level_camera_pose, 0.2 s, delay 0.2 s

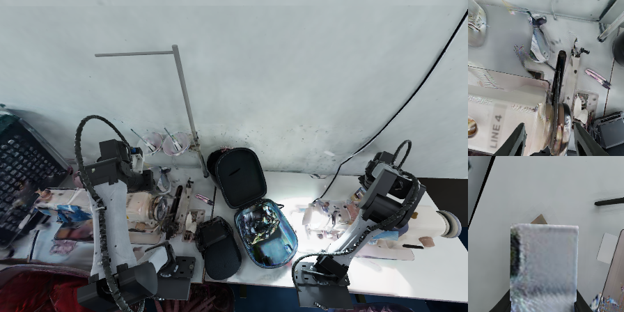R 635 762 437, 47 87 10, 24 -2 -97, 42. L -322 562 353, -6 90 44, 99 0 15, 49. Camera 830, -1 76 65, 100 1 0
R659690359547587510524498403042 L420641338494590544599500515049

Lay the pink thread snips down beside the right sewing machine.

R659691360547587512525500403035 L422639338497589546600500507050
